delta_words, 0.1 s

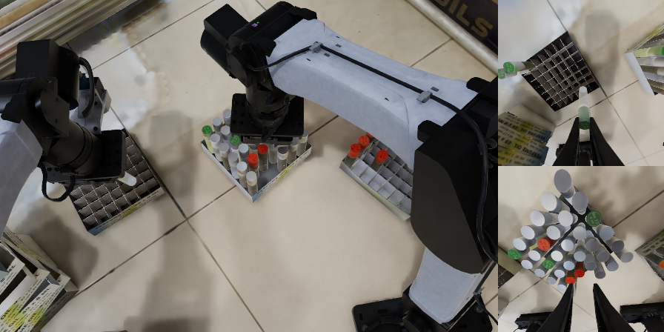R -3 586 295, -3 100 3, 100 3 -6, 29. L -241 563 238, 3 99 15, 100 -4 5, 15. Camera 705, -5 92 39, 100 5 0

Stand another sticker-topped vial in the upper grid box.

R left 5 down 5 away 2 tipaway 1 cw 1 open 1 L right 2 up 2 away 9 tipaway 4 cw 1 tipright 1 close 5
